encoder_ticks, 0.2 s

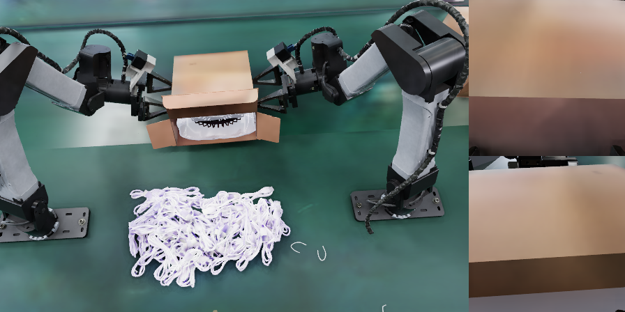R joints 24 114 41 44 -65 -11, 285 -105 75, -4 98 -21, 96 -2 -27, 86. L joints -23 114 42 38 67 14, 289 112 68, -5 -97 -22, -96 -2 29, 85. Camera -235 -30 809, 43 -1 -90, -6 -100 -2
2322,3341,2509,2546,1306,1922,86,1790,3346,2528,2486,2806,2209,85

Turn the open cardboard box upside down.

2311,3400,2628,2457,1297,1827,85,1795,3403,2642,2416,2816,2304,86
